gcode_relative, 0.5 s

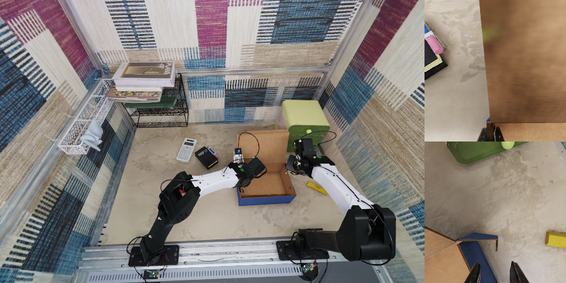R 325 -343 133, 48 -22 -85, -44 -90 -2, 29. L 343 -68 89, 67 2 -74, 2 -100 -1, 5. Camera -109 46 883, 63 0 -78, -3 -100 -3

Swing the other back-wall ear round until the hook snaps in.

T1 G91 G1 X6.4 Y6.4 Z-2.1 A-1.0 B-3.6 C19.9 S52.8
T2 G91 G1 X0.0 Y0.0 Z0.0 A0.0 B0.0 C0.0 S0.0
